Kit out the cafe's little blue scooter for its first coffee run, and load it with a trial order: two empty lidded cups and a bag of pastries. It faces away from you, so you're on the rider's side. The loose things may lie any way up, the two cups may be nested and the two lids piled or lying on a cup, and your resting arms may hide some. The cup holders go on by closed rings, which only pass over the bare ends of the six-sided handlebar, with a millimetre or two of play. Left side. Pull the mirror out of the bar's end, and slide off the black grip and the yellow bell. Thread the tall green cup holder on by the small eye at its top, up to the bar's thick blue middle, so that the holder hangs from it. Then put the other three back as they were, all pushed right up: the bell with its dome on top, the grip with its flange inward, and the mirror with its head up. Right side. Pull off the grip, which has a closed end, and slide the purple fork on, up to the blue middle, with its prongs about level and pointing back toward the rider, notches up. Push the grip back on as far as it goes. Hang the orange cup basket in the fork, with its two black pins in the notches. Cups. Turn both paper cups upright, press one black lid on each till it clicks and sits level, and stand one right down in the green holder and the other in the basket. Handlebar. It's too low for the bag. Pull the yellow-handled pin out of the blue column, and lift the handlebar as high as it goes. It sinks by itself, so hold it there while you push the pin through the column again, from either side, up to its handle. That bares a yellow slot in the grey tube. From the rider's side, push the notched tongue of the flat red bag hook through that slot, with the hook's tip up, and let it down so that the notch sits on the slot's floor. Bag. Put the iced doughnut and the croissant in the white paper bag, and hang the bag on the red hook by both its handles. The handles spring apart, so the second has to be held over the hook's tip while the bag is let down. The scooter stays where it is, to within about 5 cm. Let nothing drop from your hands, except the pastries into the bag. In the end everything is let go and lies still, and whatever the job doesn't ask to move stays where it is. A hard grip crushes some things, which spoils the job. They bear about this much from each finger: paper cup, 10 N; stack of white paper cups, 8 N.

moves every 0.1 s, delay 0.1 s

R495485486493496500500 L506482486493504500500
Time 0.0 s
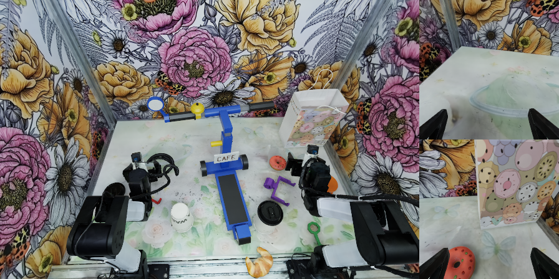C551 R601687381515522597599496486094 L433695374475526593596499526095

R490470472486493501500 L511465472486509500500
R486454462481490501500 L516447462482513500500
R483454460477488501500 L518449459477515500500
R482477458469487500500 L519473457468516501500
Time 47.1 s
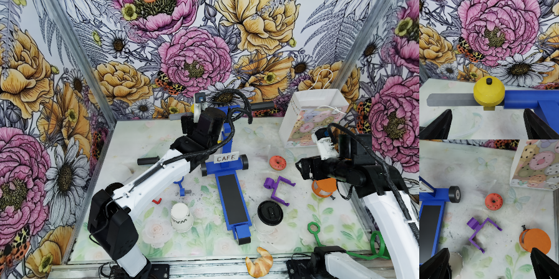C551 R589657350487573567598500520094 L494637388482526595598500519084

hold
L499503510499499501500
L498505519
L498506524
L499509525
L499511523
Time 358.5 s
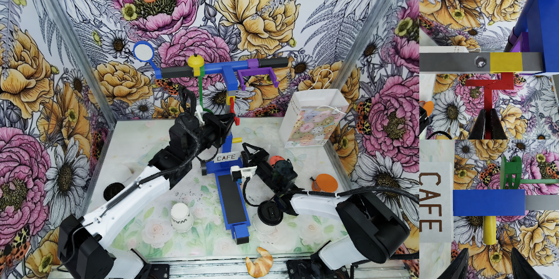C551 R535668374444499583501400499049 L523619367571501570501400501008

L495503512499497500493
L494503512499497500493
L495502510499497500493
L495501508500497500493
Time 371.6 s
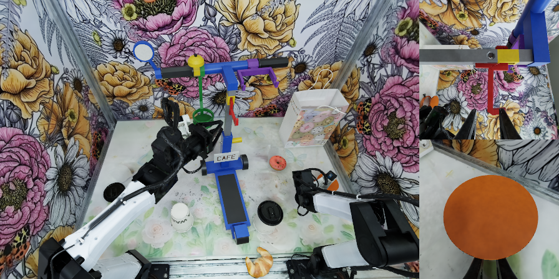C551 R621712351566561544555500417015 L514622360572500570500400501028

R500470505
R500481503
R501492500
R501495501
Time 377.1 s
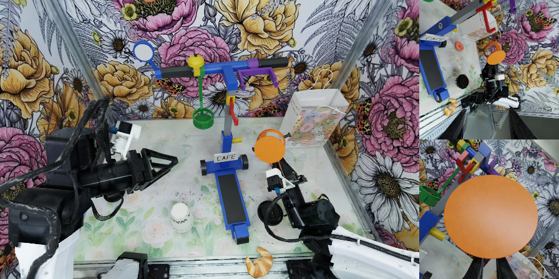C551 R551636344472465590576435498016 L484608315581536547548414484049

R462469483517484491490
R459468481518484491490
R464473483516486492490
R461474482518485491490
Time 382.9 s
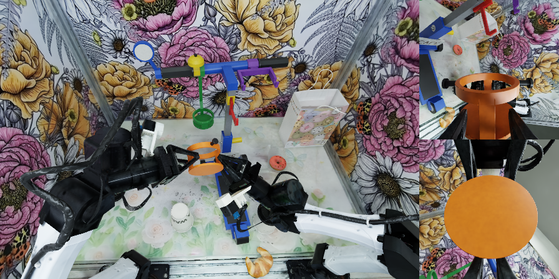C551 R507618328422449536548414483016 L495612321579536549549414484049

hold
L500500500500500500460
L500500500500500500460
L500500500500500500476
L500500500500500500491
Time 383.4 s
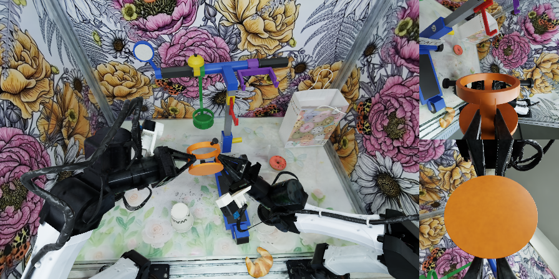C551 R508618328422449536548414483016 L495613321579536549549414484016

L500500500500500500492
L500500500500500500492
hold
hold
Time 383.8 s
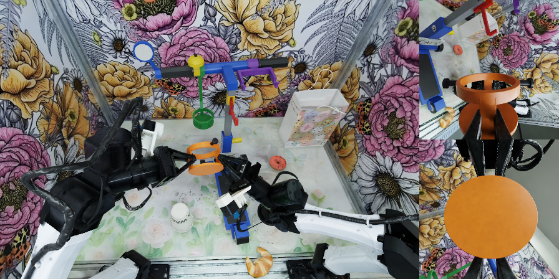C551 R508618328422449536548414483016 L495613321579536549549414484016

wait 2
R500500500500500499520
R500500499500500499520
R500500499500500499515
hold
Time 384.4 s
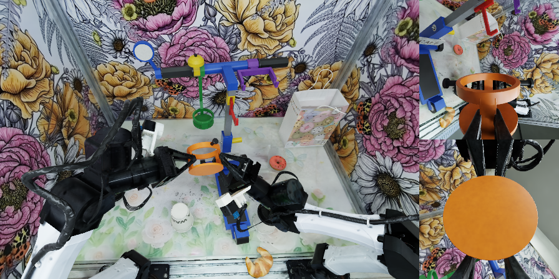C551 R507618328422450536548414484034 L495613321579536549549414484016

hold
hold
R513506493
R525514487
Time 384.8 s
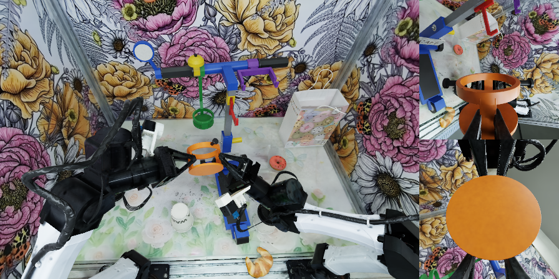C551 R508618328421450536547414484034 L495613321579536549549414484016

R528519485
R531524487496502501500
R533524489493503503500
R529522492492503503500
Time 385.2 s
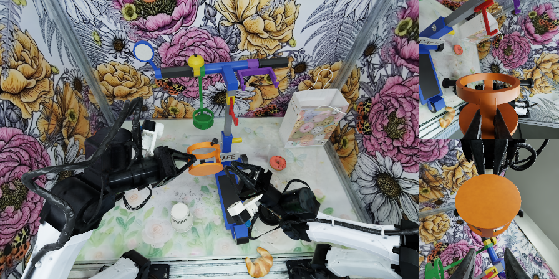C551 R518624323422451539547413484034 L495613321579536549549414484016

R527518500486506505500
R524519506481508506500
R523525510476509506500 L509492509507498502490
R524529512474510505500 L518484519514496503490
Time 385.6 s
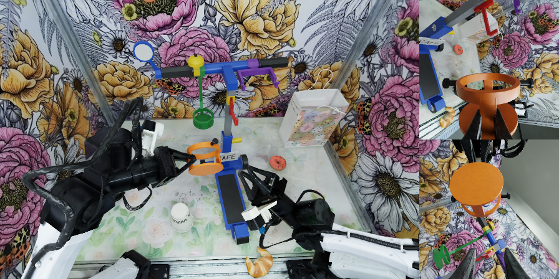C551 R527625322429449549554416491034 L495613321579537549550415484016

R516528513479508503500 L517483519515495503490
R516530513478508502500 L517476527519491502490
R516533513476509502500 L517471530522489502490
R512529509480507501500 L512470522520491501490
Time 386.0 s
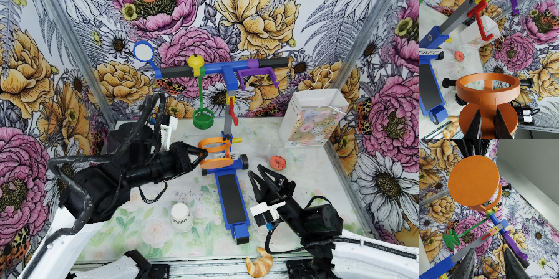C551 R534628325436456564558419502034 L504612327576536554556421475016

R515529509480507502500 L514467525522489501490
R517532512477508502500 L517467527524488501490
R520533511474509503500 L524466527526487502490
R523531510473510505500 L526467529527485503490
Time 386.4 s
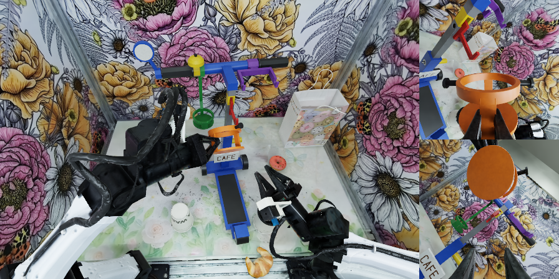C551 R540632327444466575563423512034 L512607333571528565561429464016

R524530510473511505500 L524467528527483503490
R525526511474512506500 L521465527528482503490
R525527510473511506500 L519466524527480503490
R524528509473511506500 L518467522526480503490
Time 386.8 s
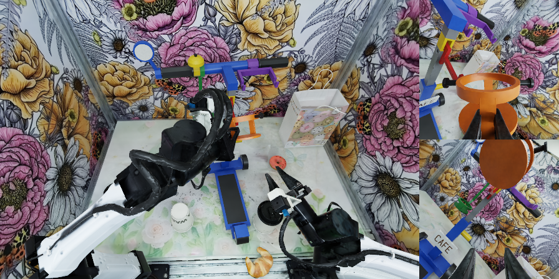C551 R549636330455482587570432522034 L523604341561518577571445457016

R525528508473511506500 L517470519525479504490
R526529508473511506500 L516473518524479505490
R526530507473511506500 L514475516523479506490
R528530507473511507500 L513477514521478507490
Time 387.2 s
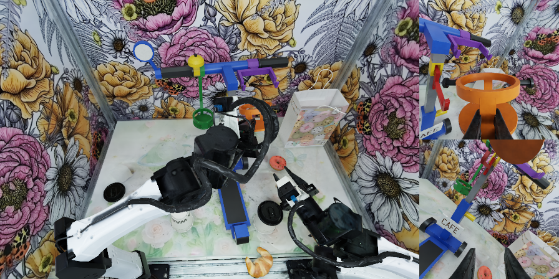C551 R557641332465501594577444530034 L533602346547505588582462458016

R527530506474511507500 L512480513520478507490
R525530505473510507500 L511483512518477507490
R521531503473508507500 L510487511517477508490
R519531503472507507500 L509489511515477509490
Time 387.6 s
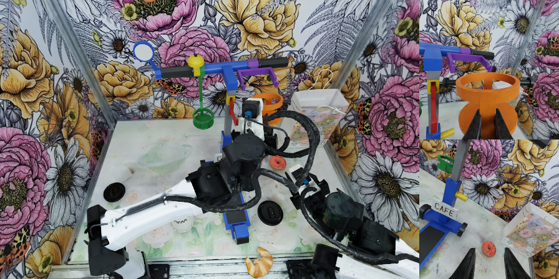C551 R568645335478521595586457529034 L540601350530493595593479469016

R518531502472506508500 L507491511514477509490
R517530501472506508500 L506492511513476509490
R515529499473505509500 L504495512512476508490
R514528499473504510500 L504498512511475508490
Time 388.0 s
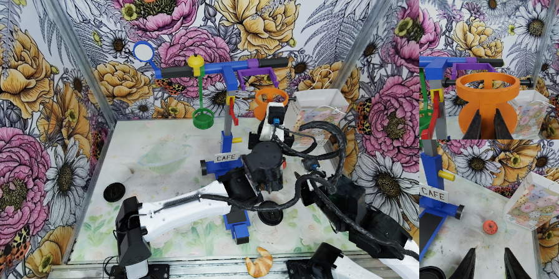C551 R577651337488542590592470526034 L545603354510483598599494489016

R514527499473504510500 L499501514510475506490
R513525499474504511500 L495502515510475505490
R509524498475502511500 L491499510507482503490
R507521497478501510500 L488494504505489502490
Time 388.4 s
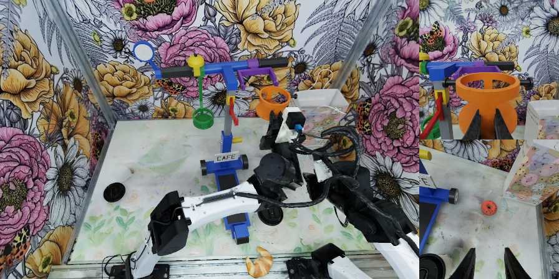C551 R586656339495562578596483520034 L549607358490474596599500511016

R503518497482500509500 L486490502503494501490
R498513497487497507500 L489488502502497500490
R497511497490497506500 L494491503
R499508498491498505500 L497493504
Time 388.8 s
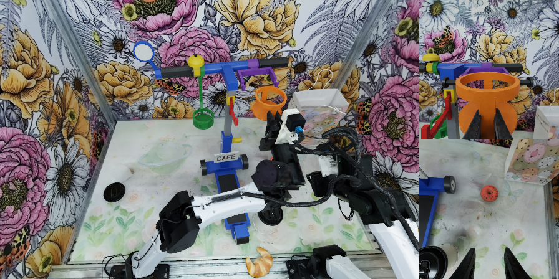C551 R589660339494573568598492517034 L546606358485472595599499515016

R501508499491499504500 L498494504
R502508500491499504500 L500496502
R502508500491499504500 L502497501
R502508500492499504500 L503498499
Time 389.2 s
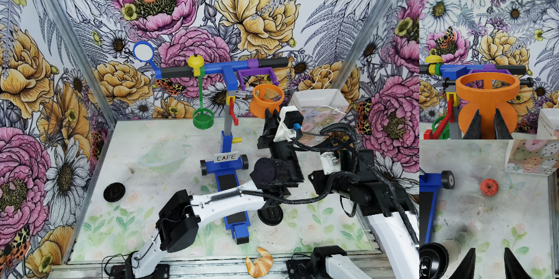C551 R591661339494577564599496515034 L545605359484472595599499517016

R499506500494498503500 L502497499
R497505499496497502500 L501498499
R495504499497496502500 L501497499
R496502499498497501500 L501497499
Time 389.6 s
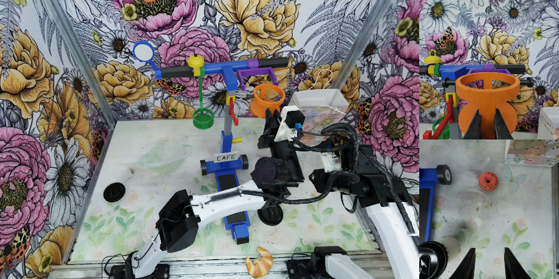C551 R592664339493581558599498514034 L545605359485472595599501516016

R496502500499497501500 L500498499
R496502500499497501500 L500498499
R496502500499497501500
R497502500
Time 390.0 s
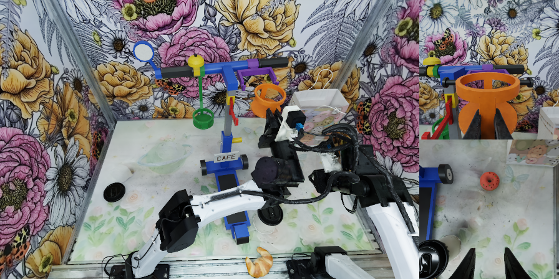C551 R592664339492581558599499516034 L546605359485472595599502516016

R498502500
R500501500
hold
hold
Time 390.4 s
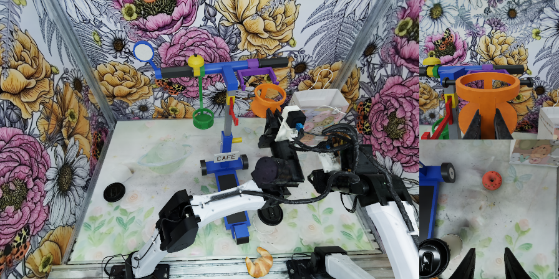C551 R591664339490581558599500517034 L546604359485472595599502516016

hold
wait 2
L498499514500499499490
L496498526499499498490
L496500528
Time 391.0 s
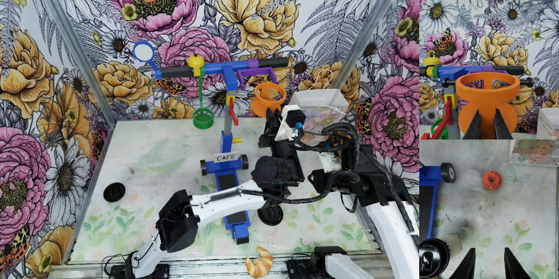C551 R591664339490581558599500517034 L545602360484471595599498516016

L499506531
L505511528498499503490
L507511525498500503490
L508513523498500502490
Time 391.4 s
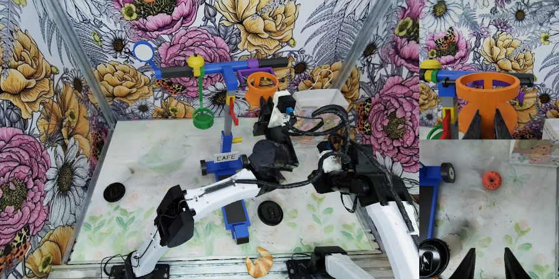C551 R591664339490581558599500517034 L541599368482471594598494518016

L510519523497500504490
L510522523497499505490
L508522523497498505490
L506521521497498504490
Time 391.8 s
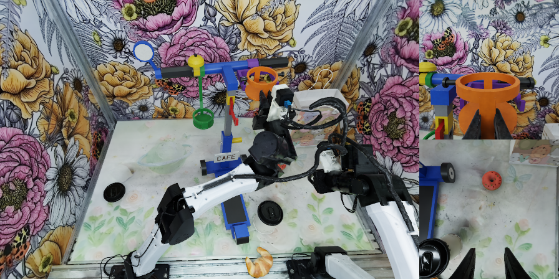C551 R591664339490581558599500517034 L542599371483471594599495516016

L505519520497498504490
L504518520497498503490
L504518518497498503490
L504519515497498503490
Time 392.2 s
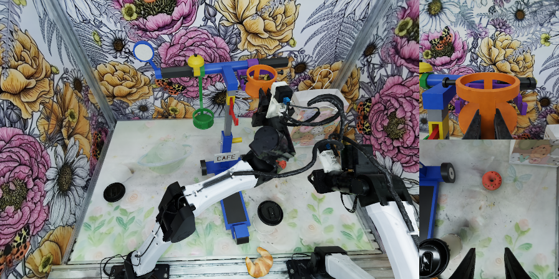C551 R591664339490581558599500517034 L542599374484471594599495516016

L505520512497498503490
L505519511497498503490
L505519510498498503490
L505519510498498503490
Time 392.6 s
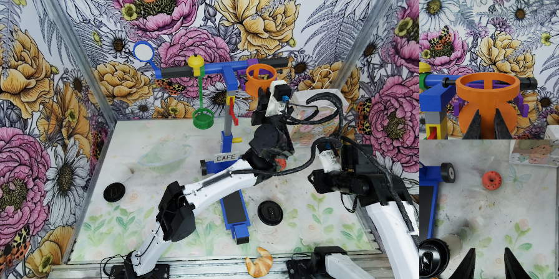C551 R591664339490581558599500517034 L542599375484472595599496516016

L505517508498498503490
L504513505498498502490
L502507501
L499501499
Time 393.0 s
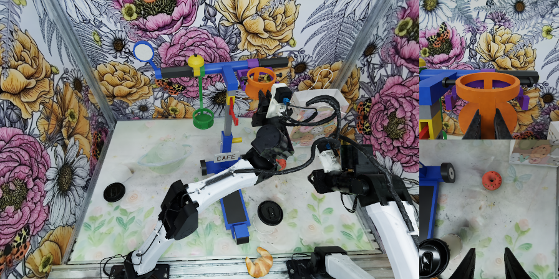C551 R591664339490581558599500517034 L543604378483473595599499517016

L497498498
L497498498
L498498498
L499498498
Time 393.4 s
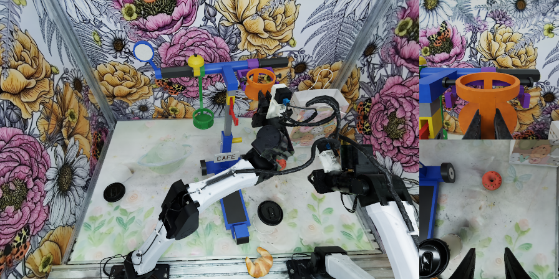C551 R591664339490581558599500517034 L543604378482473595598498518016

L500498499
L500498499
L500498499
L500498499
L500498499
L500498499
L500498499
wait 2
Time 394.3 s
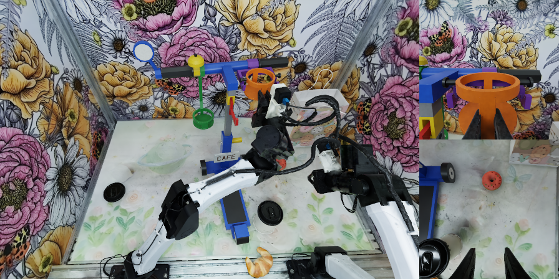C551 R591664339490581558599500517034 L542604378482473595598498518016

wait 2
L500504500
L500507500500501501490
L501510501
L501512500
L499508499
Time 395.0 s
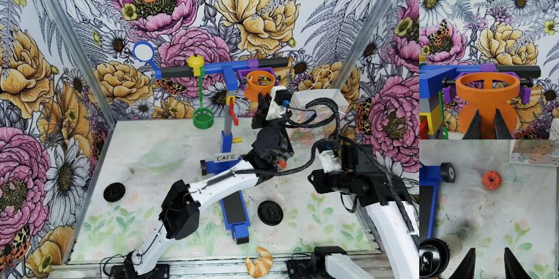C551 R591664339490581557599500517034 L543607378482474595598500518016

L499506498
L498506498
L499504498
L498502498
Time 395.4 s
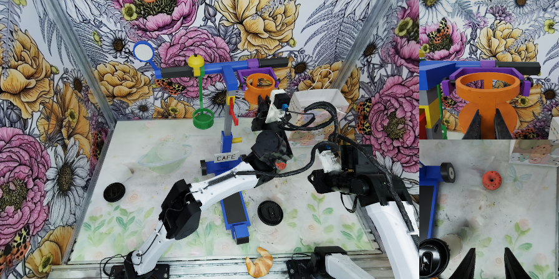C551 R591664339490581557599500517034 L543609378482473595598499518016

L498502499
L498502499
L498502499
L499502499
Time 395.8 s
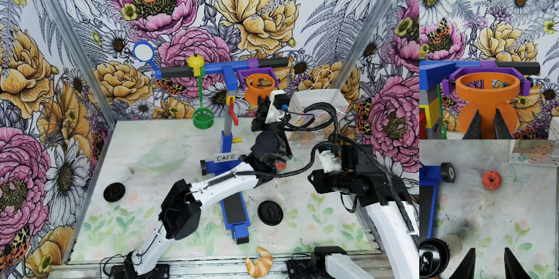C551 R591664339490581557599500517034 L543609378483473595598499518016

L499501499
hold
hold
hold
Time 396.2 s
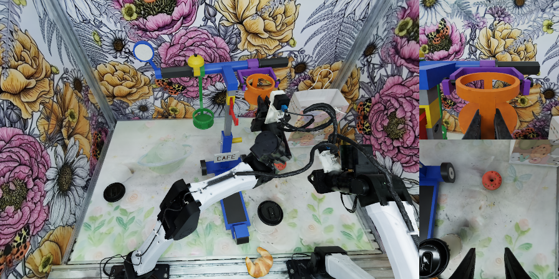C551 R591664339490581557599500517034 L543609378483473595599499517016

hold
hold
hold
L499501500500500500519
L499501500500500500519
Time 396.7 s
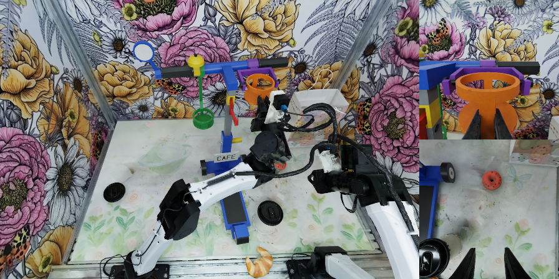C551 R591664339490581557599500517034 L543609378483473595599499517019

L499501500500500500515
L500497499
L500496499
L500496499
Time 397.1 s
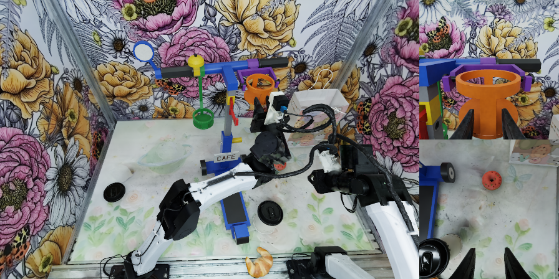C551 R591664339490581557599500517034 L543610378483474595598500518033

L502501485
L504505471
L504508465
L502515462497501500500
L494521465493500501500
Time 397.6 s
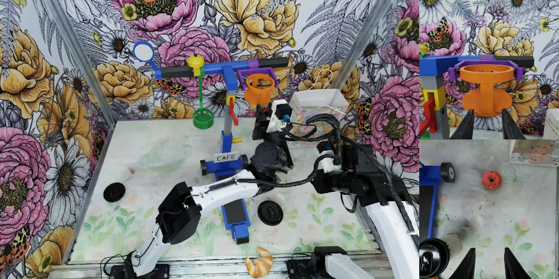C551 R591664339490581557599500517034 L545613369485474595599500515033

L488523470491500501500
L483525473490500500511
L481529476488501499511
L481536478486501500506
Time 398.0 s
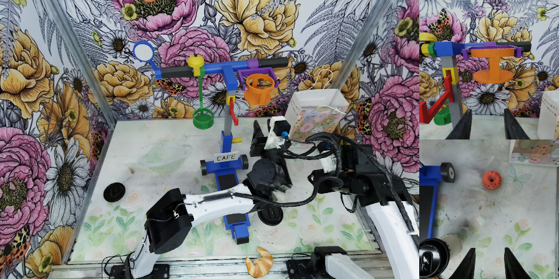C551 R591664339490581557599500517034 L540620359487483598599503514044

L487530484489501501500
L487532484490501501507
L486537483490501502507
L482543479489501503500
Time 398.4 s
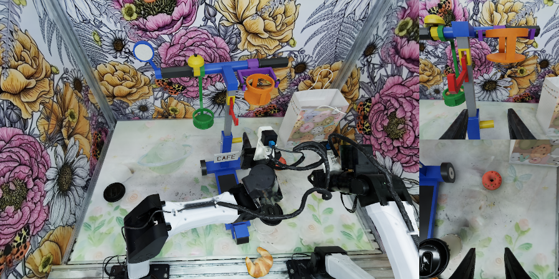C551 R591664339490581557599500517034 L534628353488493599599504512050

L486532483491501502500
L483531483492501502507
L480534482492502502507
L476540478491502503500
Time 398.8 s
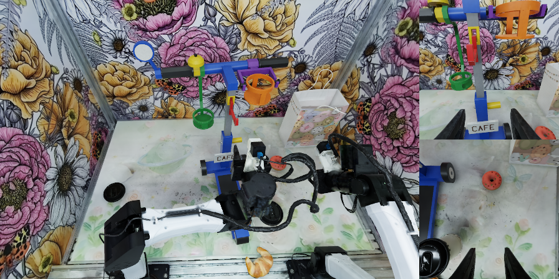C551 R591664339490581557599500517034 L528635347491501600599504509057

L483531482493502502500
L482531483492502501507
L479535482492502501507
L474540478490503502500
